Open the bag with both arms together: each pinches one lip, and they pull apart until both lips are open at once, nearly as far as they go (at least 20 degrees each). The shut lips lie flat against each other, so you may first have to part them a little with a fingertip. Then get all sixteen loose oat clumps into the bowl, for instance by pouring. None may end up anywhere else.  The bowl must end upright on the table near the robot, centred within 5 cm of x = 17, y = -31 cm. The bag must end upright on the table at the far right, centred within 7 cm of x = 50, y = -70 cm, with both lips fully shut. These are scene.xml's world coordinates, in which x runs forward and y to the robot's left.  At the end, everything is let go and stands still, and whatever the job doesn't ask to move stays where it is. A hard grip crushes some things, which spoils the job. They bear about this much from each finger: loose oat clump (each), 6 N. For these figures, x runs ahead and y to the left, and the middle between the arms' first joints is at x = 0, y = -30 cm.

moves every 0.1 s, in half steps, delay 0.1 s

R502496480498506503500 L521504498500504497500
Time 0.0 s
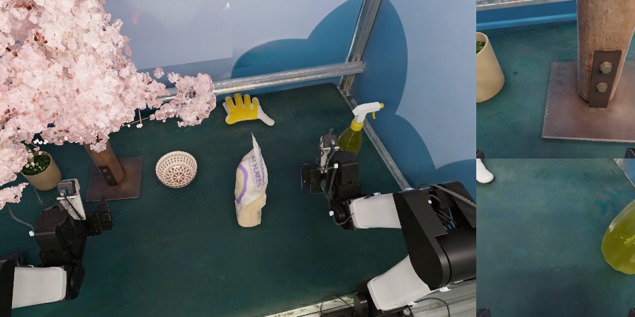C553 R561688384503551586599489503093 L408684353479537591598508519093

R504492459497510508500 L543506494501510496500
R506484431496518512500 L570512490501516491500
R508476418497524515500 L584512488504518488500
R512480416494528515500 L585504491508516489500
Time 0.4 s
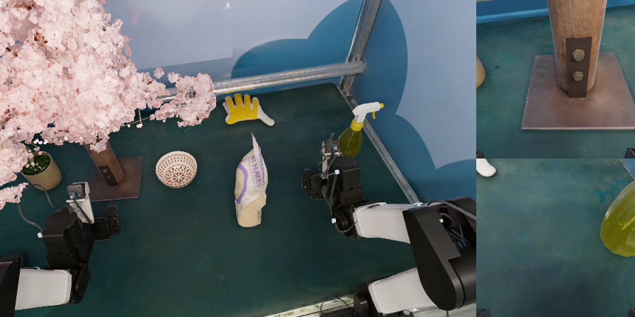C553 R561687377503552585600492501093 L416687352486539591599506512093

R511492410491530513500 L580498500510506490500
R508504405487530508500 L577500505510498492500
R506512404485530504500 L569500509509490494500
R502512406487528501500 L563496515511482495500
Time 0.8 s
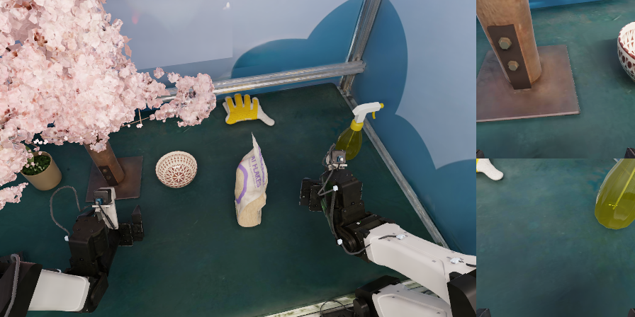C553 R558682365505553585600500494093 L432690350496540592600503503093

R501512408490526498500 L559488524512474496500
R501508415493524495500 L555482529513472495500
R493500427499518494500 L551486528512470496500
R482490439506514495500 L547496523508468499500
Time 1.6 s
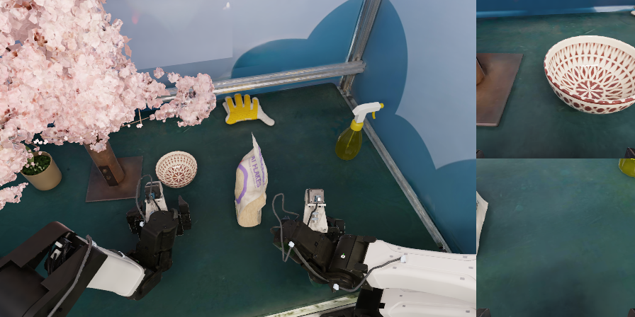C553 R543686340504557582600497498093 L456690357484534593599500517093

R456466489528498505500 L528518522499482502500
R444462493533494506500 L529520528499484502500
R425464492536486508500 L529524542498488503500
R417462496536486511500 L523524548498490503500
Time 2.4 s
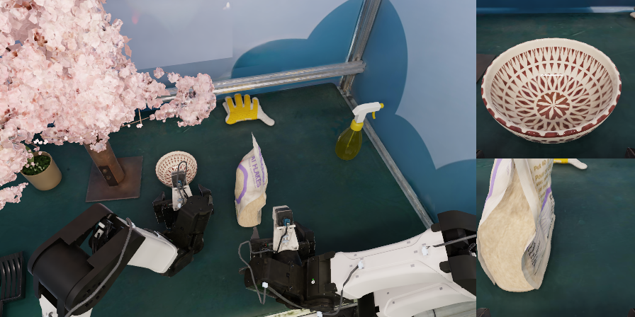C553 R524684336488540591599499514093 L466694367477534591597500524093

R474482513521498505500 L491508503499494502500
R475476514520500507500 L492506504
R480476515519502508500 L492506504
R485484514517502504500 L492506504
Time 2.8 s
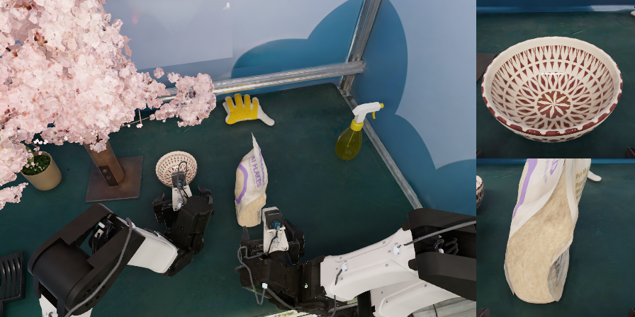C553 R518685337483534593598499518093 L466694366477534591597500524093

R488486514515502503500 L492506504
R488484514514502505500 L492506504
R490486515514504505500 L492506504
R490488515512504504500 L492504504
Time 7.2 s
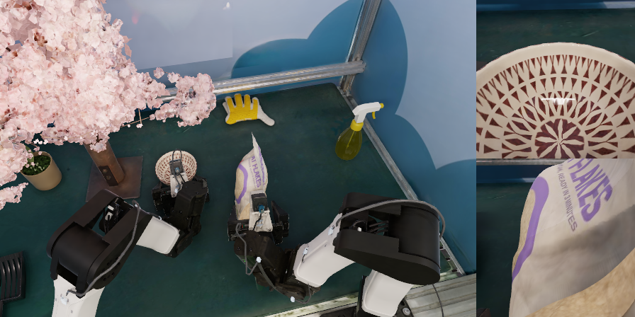C553 R513686350488526596599499513093 L462699378474535590596502527093

R493490507 L503496502
R493490507 L503496502
R495490507 L503498500
R499494504 L503496500
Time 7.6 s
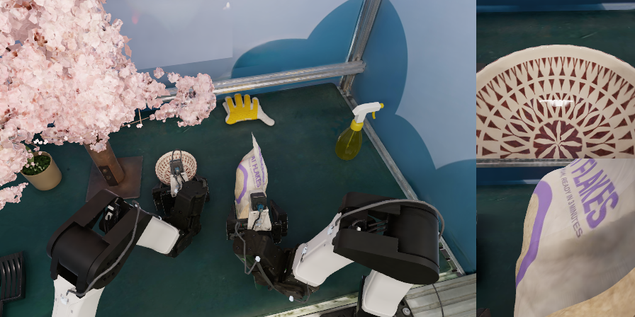C553 R512685351488525596599500513093 L462699379474535590596502527093

L502496501
L502496501
L504496501
L504496501
L503496500
L503498500
L503498500
L503498500501500498491
L503496500501500498491
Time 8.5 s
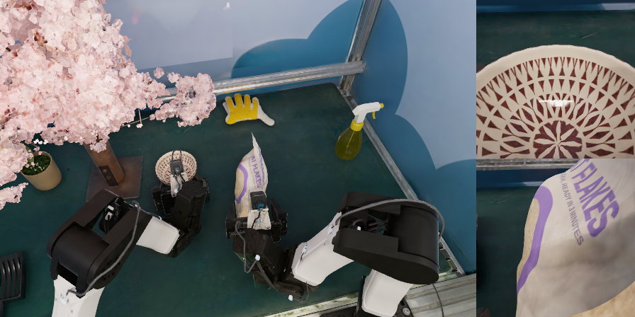C553 R512685351488525596599501512093 L462699379475534590596502526092

L503498500500500500484
L502498501500500500491
L502498501500500500491
L506482492505498496491
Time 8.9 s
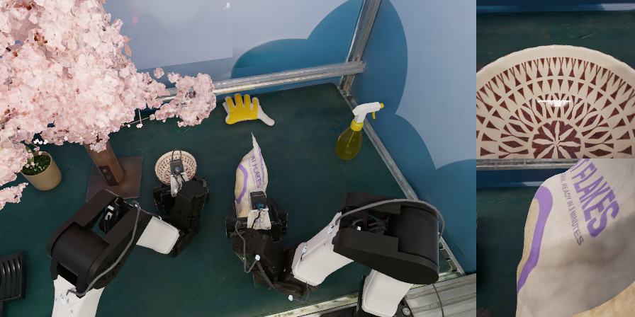C553 R512685351488525596599501512093 L462699379475534590596502526091

L510468485509498494490
L515460457512500494490
L518452432515504493490
L520450436513504492490
L526448435513508492489
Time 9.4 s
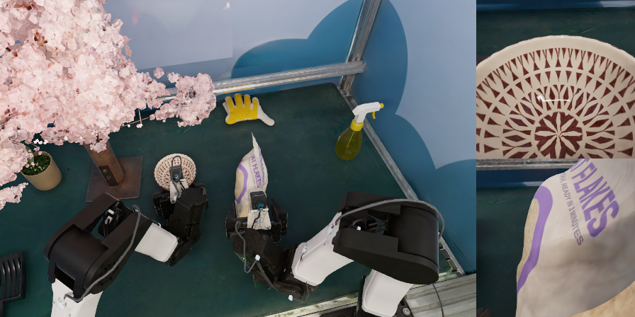C553 R512685351488525596599501512093 L463699373476534591597502525083

L523450433514510490494
L520464416510512492500
L500500500500500500500
L500500500500500500500
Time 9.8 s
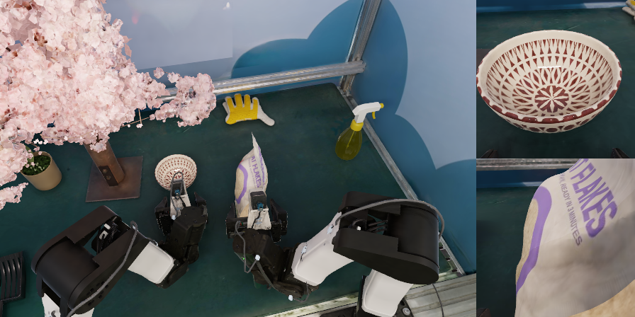C553 R512685351488524596599501512093 L467696362483532593598501518075

L494500508
L497510481495502504500
L503506482
L505502486
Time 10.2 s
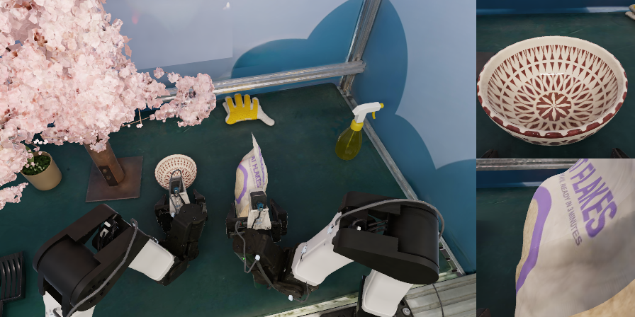C553 R512685351488524596599501512093 L465696365481531593598500520075

L505502486
L508500481494508508465
L512498476491510513465
L516488470486518524482
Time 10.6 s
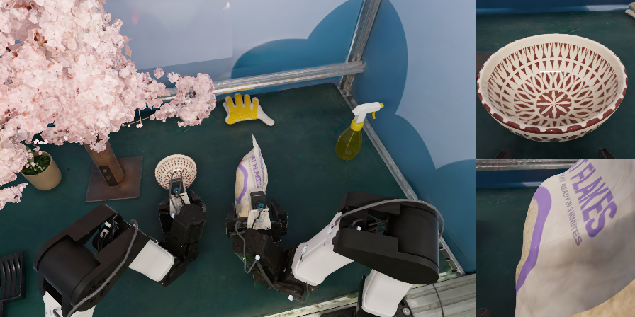C553 R512685351488524596599501512093 L465696364481532593598502520049

L519476469482524533500
L521466473478528538500
L521470480476528542500
L520478485472530547500
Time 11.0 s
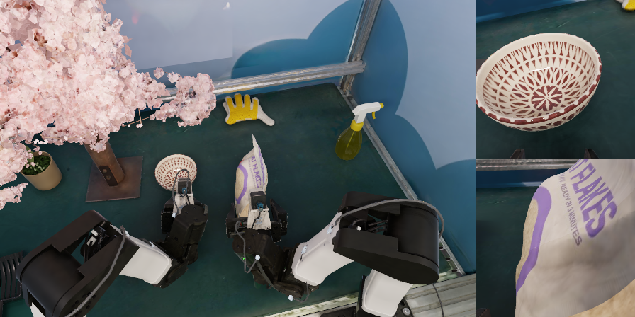C553 R512685351488524596599501512093 L468693361485536592598516509040

L523480492471530548500
L525476496472532547500
L524472497472532547500
L522476503472532547500
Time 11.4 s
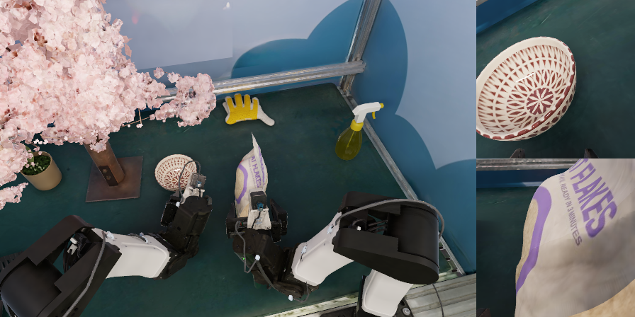C553 R512685351488524596599501512093 L470690361488545589593537493040

L519482508472530547500
L517486514472530547500
L513492516472530547500
L503508527476522537500
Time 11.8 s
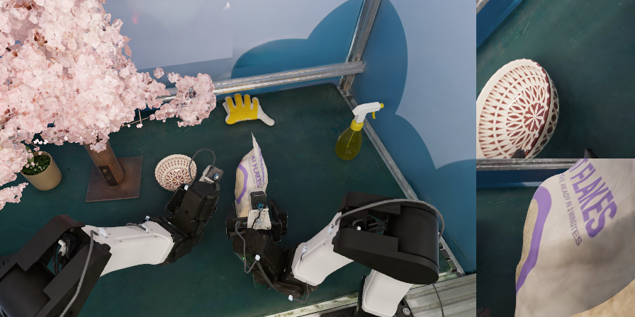C553 R512685351488524596599501512093 L475687364491552585581554476040

L495526531481516528500
L493536520483510520500
L495538514486508512500
L501526516491506506500
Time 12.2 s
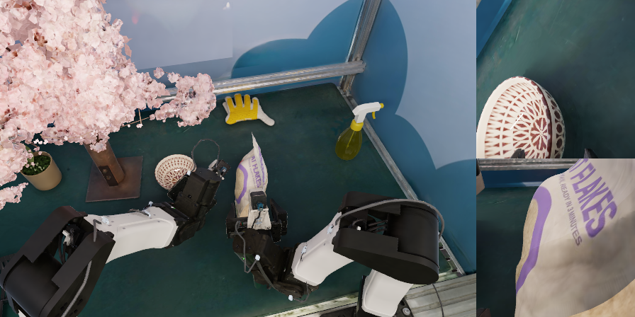C553 R512685351488524596599501512093 L474689369490557582571562466040

L504516522
L503512519
L503510517
L506508516
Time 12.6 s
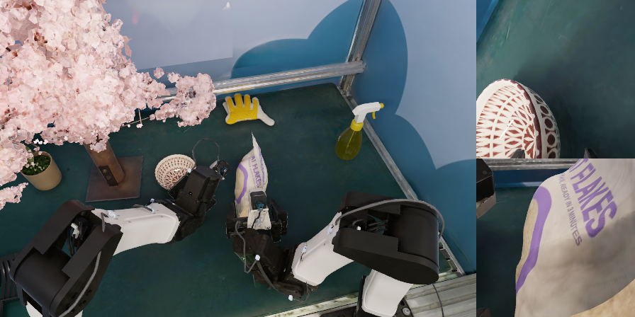C553 R512685351488524596599501512093 L474692371489559580569563463040

L506508519
L505510521
L505508518
L504504512
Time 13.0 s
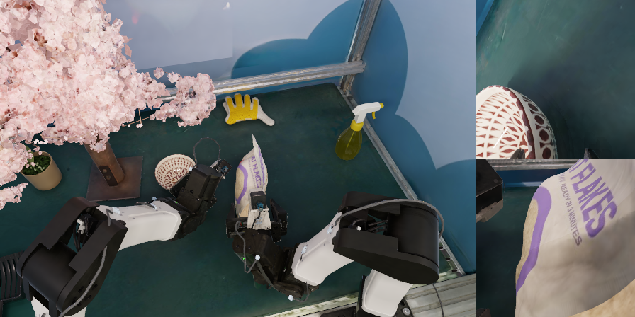C553 R512685351488524596599501512093 L474694373490559580568563463040

L504502508
L505502506
L505500506
L505500506
L504500505
L504500505
L504500505
L504500505
L504500505
L504500505
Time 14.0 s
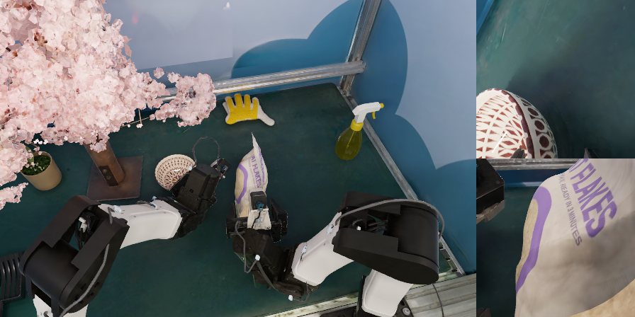C553 R512685351488524596599501512093 L474694374490559580569563463040

L505500503
hold
hold
hold
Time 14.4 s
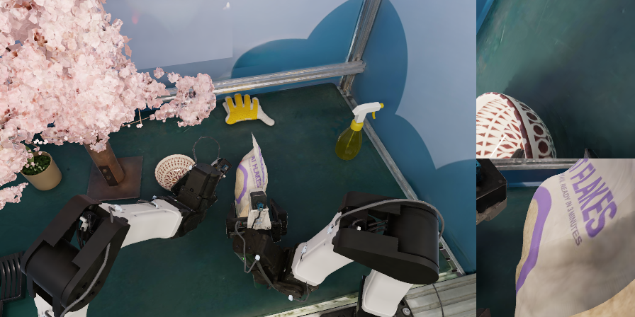C553 R512685351488524596599501512093 L475695375490559580569562462040

hold
L499496504501498498460
L499494509501498498460
R500500500500500500460 L498498503500500500483
R500500500500500500460 L495492504502498501490
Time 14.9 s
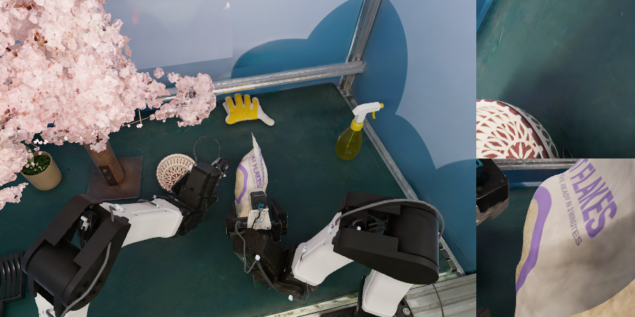C553 R512685351488524596599501512074 L475695375491559580569561462011

R500500500500500500460 L495490504502498501490
R500500500500500500460 L495490504502498501490
R500500500500500500460 L495490504
R500500500500500500460 L495490504
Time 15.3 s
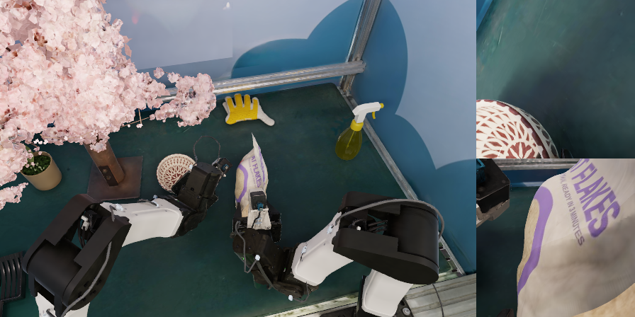C553 R512685351488524596599501512062 L475695375491559580569561462011

L495476497507496500490
L496462492513496499490
L494454464514498498490
L489448436514498498490
R500482503504502505490 L487450413511502498490
R499462504506506512490 L491448411512504496490
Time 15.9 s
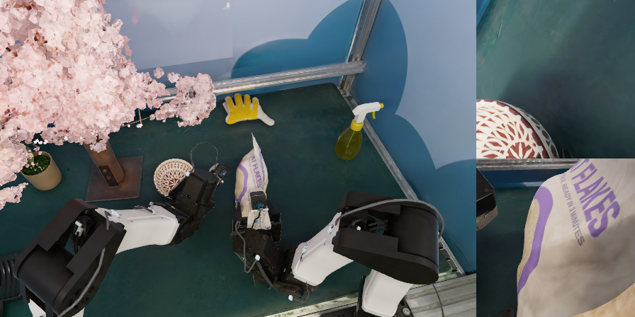C553 R512685351488524596599501512062 L474695367492560580568562460011

R500448507510508517490 L491450418513504495490
R500432507512504521490 L491450423513506492490
R499416509515500528490 L489448424514508490490
R498404510519496533490 L491450425512508489490
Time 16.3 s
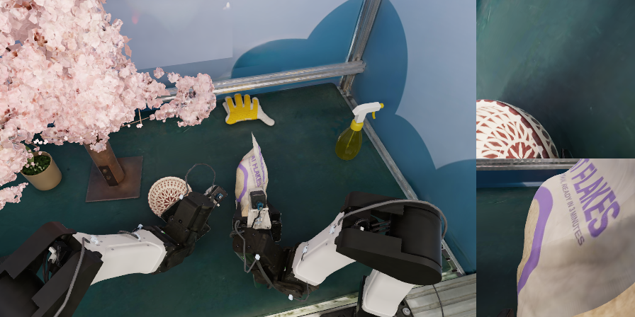C553 R512682352488524596599501512062 L472694352496561579565561455011

R495410507517486531490 L493454422511510488490
R493424503517476529490 L497460420508514489490
R488430499516468526490 L496466419505514489490
R481426499519462525490 L503472415500516490490
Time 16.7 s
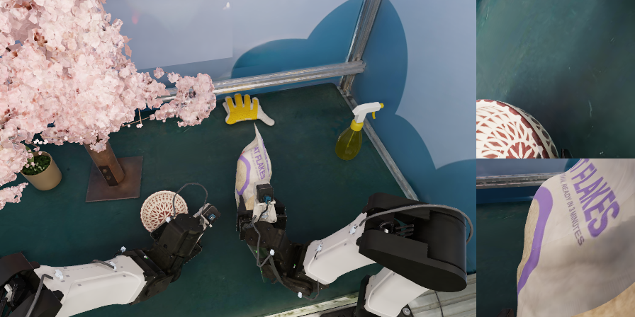C553 R513678353482521596598504518062 L470691340503561579564560452011

R477418498521458527490 L510478412496518492490
R473410496521460529490 L515486415495518494490
R472406498525458530490 L519492413493520495490
R470402498528456529490 L520498412491520496490
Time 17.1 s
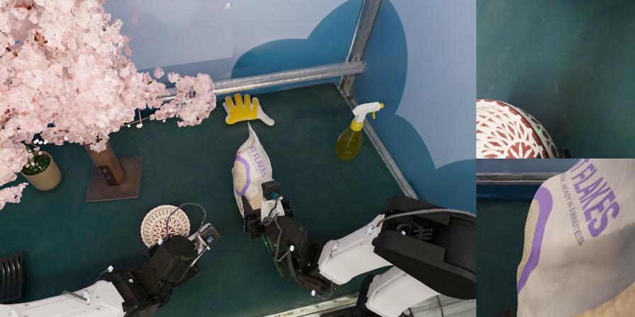C553 R514676353465521591594504535062 L474688326516563576560555443011

R472404498528456529490 L520498416491518496490
R471400499531450526490 L534500431491518496490
R468392500536444525490 L548502441492518497490
R469392495535452527490 L538502463496512499490
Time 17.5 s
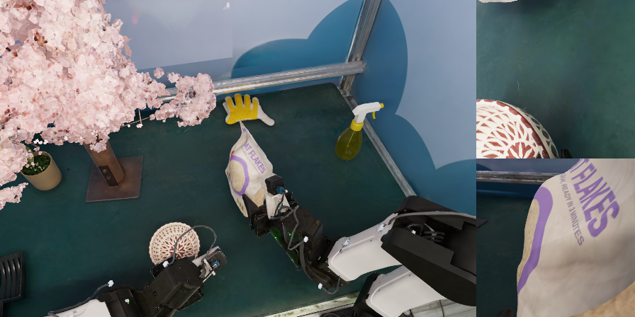C553 R514676356453521586588504548062 L480688315525566571554551433011

R470394487537448524490 L553498476497512498490
R475396483541444519490 L567490488499512494490
R477394481540450520490 L561486494502508494490
R490400479540448516490 L556490493502508494490
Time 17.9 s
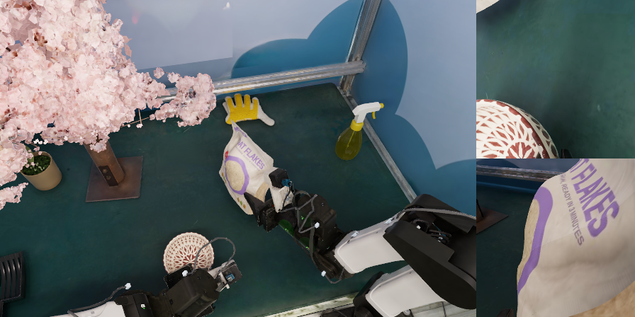C553 R515676358439521576578503562062 L487691311529570565548549427011

R495406472541442511490 L548492497502506494490
R505422462539434507490 L543506494501506496490
R509442452534430500490 L540514491497506498490
R505460423528424498490 L529504493499504494490
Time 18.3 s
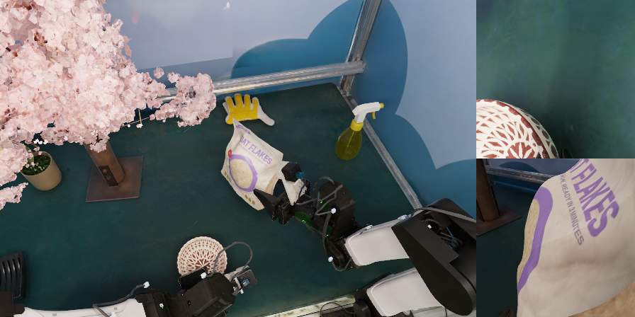C553 R520674359427518565567501574062 L493694309529572562543548424011

R503470402524418497490 L522500496499504492490
R503474387522416500490 L518500495499504492528
R508482381516416501490 L518500495499504492528
R501490393514428505490 L516498494499504492521
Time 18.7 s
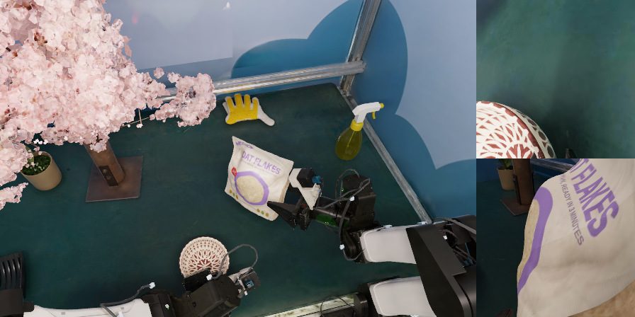C553 R525676352413521544545499589062 L495695309529572562543548424027

R495494409513438509490 L509496497499502494500
R490502437510456510490 L501482488499500492500
R491514457504470508490 L495470479500496490500
R493520471499484504490 L489446473500490483500
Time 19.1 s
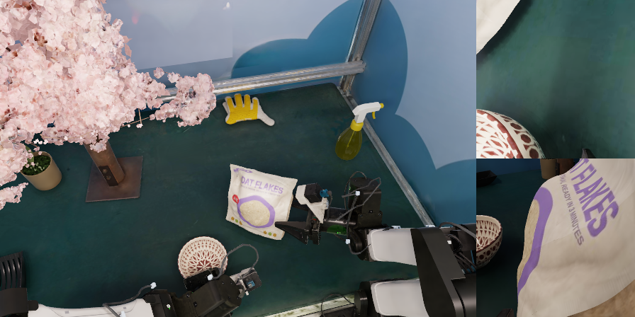C553 R527681342407524527528502596062 L495695309530572562543547423037

R496522475493490503490 L486426468502484480500
R496506478498492503490 L489414480501474474500
R496504478495492504490 L492414494502466472500
R496504478495492504490 L494414505501460471500
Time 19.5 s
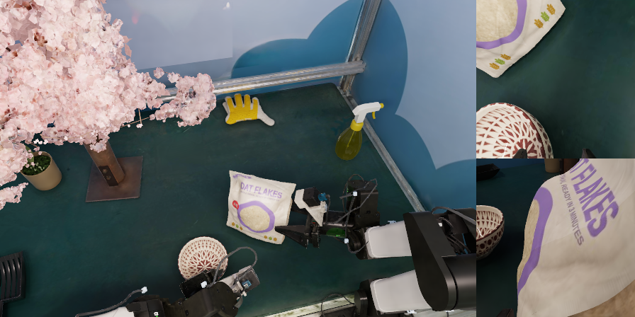C553 R527684342406525525527502596062 L497684305536568564554541426037

R496504478495492504490 L491416506501458471500
R496504478492494504490 L494414515502456470463
R496502478492494504490 L497412522503456468463
R496502478492494504490 L489440519503466478485
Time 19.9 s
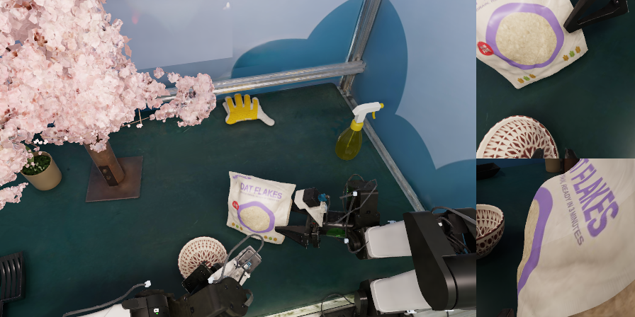C553 R527684342406525525526501597062 L500670307535562571572530438008

R496502478492494504490 L492452529503470482500
R496502478492494504490 L496460541500470486500
R496502478492494504490 L502458546502472487500
R496502478492494504490 L505450555503470482500
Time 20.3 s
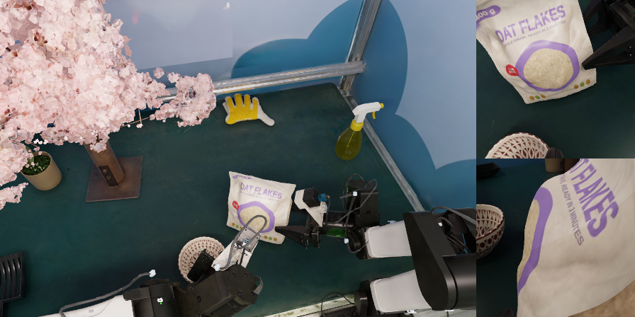C553 R527684342406525525526501597062 L504659314532556576585519451000

R496504478492494504490 L503452551501472484500
R496504478492494504490 L504454549501474484500
R495502479492494504490 L497470532501480491500
R495502479492494504490 L493478524502482494500
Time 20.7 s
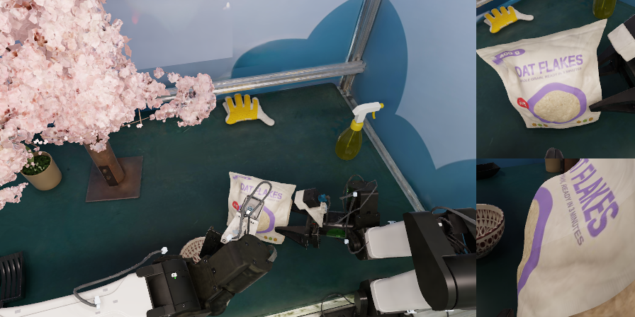C553 R527684342406525525526501596062 L508652321530553580591510460000

R495502479492494504490 L491482523501484496500
R497502481492494504490 L492480526501484496500
R497502481492494504490 L491482523501484496500
R497502481492494504490 L490486518501486498500
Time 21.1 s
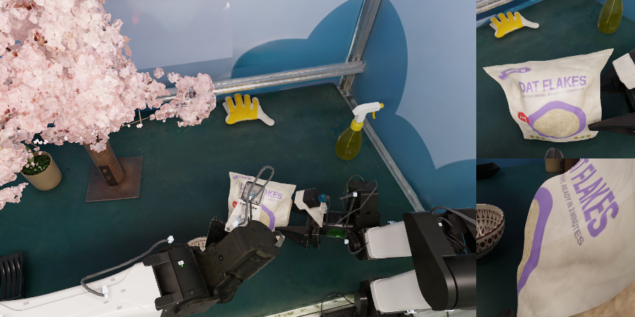C553 R527684342406525525526501596062 L509649325528551581594505465000

R497502481492494504490 L488490514500488500500
R497502481492494504490 L488490514502488501500
R495502479492494504490 L488490514502488501500
R495502479492494504490 L488490514502488501500
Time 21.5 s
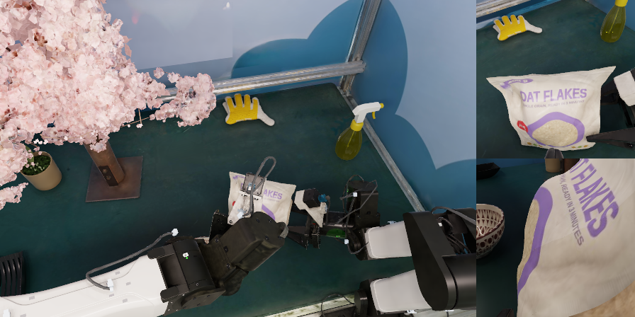C553 R527684342406525525526501596062 L510646327526550582595502469000

R495502479492494504490 L486494510502490501500
R497502481492494504490 L484496506500492503500
R497502481492494504490 L483500503499494504500
R497502483492494504490 L484500501501494506500
